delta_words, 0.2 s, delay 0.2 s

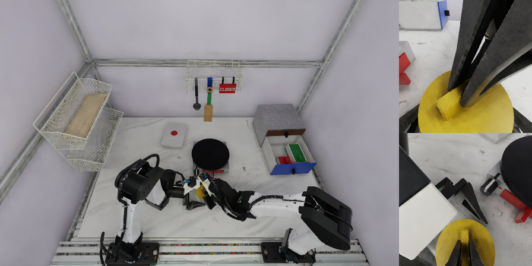R 32 816 355, -51 67 54, 73 0 68, 9. L 25 860 357, 97 25 0, 1 -4 -100, 92. Camera 890, 1 76 65, 100 -1 0

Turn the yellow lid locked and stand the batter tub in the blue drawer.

R close 7 L left 15 up 10 near 2 tipaway 2 cw 1 tipright 1 open 1
